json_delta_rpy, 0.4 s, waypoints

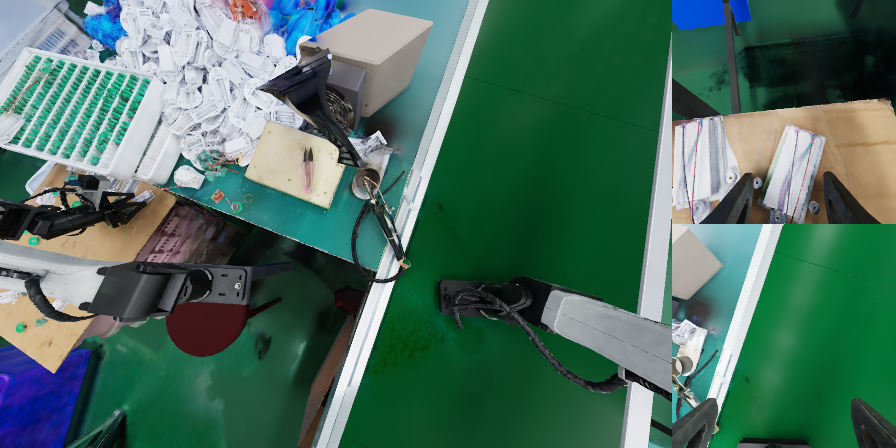R 276 -350 306, 44 3 -90, 0 -100 -3, 94. L 218 666 -122, 62 -37 -69, -50 -87 1, 50. Camera 74 4 442, 17 3 -99, 5 -100 -2

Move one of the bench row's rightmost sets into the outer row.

{"right": {"position": {"x": -0.1, "y": 0.1, "z": 0.1}}, "left": {"rotation": {"roll": 0.0, "pitch": 0.0, "yaw": -0.1}, "grip": 0.00}}
